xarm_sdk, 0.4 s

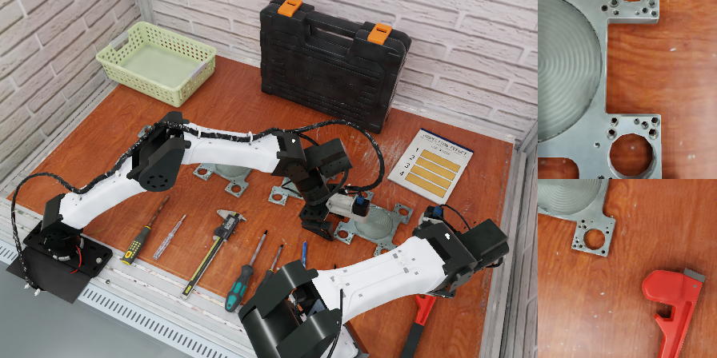R 197 -397 121, 41 8 -91, 18 -98 0, 55. L 294 -218 15, -3 -52 -85, -100 5 0, 64. Camera -236 -295 882, 55 25 -80, 42 -91 0
right.set_servo_cartesian([196.5, -396.8, 121.3, -179.9, -24.8, 10.1])
right.set_gripper_position(513)
left.set_servo_cartesian([294.2, -218.4, 14.9, 179.8, -31.7, -92.8])
left.set_gripper_position(599)

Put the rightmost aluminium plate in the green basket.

right.set_servo_cartesian([196.6, -396.9, 121.4, -179.9, -24.8, 10.0])
right.set_gripper_position(519)
left.set_servo_cartesian([293.7, -225.4, 16.7, 180.1, -33.8, -94.0])
left.set_gripper_position(605)
